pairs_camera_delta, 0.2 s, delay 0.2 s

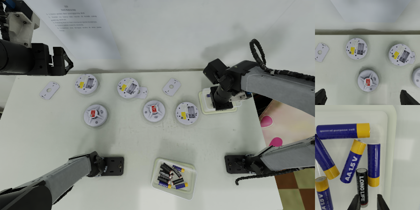R 265 -1 629, 16 34 93, 9 93 -36, 22. L -284 -109 374, -3 -17 99, 100 -1 3, 93. Camera 624, 0 -33 -94

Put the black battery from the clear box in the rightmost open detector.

R: position x=+1 y=-3 z=+11 rotation rx=+1.2 ry=-0.5 rz=-0.4 grip=+1
